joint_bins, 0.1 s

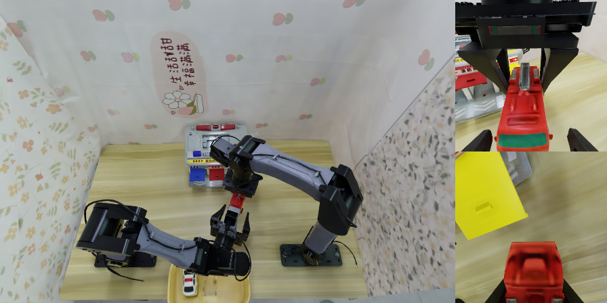R joints 53 95 81 -75 1 73, 178 -72 129, 1 0 -100, -34 -94 0, 42. L joints -99 101 45 11 -75 -44, 111 -55 119, 92 -34 -17, -35 -94 -2, 75. Camera -163 -25 898, 55 -1 -84, -1 -100 0

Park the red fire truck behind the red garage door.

128 128 128 128 128 128 0 128 128 127 130 128 129 208
